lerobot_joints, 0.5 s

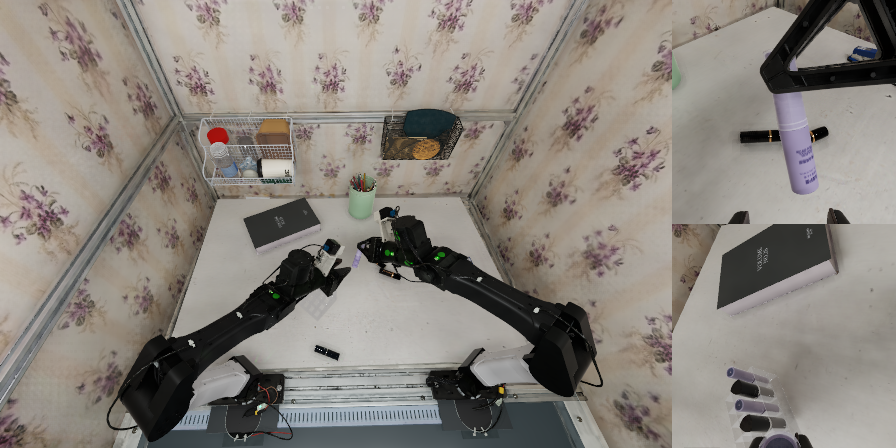R joints 38 80 62 -16 -9 35, 315 -22 234, 57 63 -54, 34 -77 -54, 16. L joints -39 67 37 7 14 -1, 267 40 203, 56 -74 -37, -77 -63 9, 34. Camera -135 70 879, 64 -2 -77, -2 -100 1
{"right_j1.pos": 38.2, "right_j2.pos": 80.0, "right_j3.pos": 62.1, "right_j4.pos": -15.7, "right_j5.pos": -8.6, "right_j6.pos": 34.5, "right_grip.pos": 17, "left_j1.pos": -38.6, "left_j2.pos": 67.1, "left_j3.pos": 36.7, "left_j4.pos": 7.5, "left_j5.pos": 13.5, "left_j6.pos": -0.6, "left_grip.pos": 37}

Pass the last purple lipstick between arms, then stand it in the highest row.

{"right_j1.pos": 67.6, "right_j2.pos": 93.7, "right_j3.pos": 50.6, "right_j4.pos": 33.8, "right_j5.pos": 36.9, "right_j6.pos": 16.0, "right_grip.pos": 9, "left_j1.pos": -3.1, "left_j2.pos": 63.1, "left_j3.pos": 43.1, "left_j4.pos": -48.2, "left_j5.pos": 44.7, "left_j6.pos": 59.7, "left_grip.pos": 37}
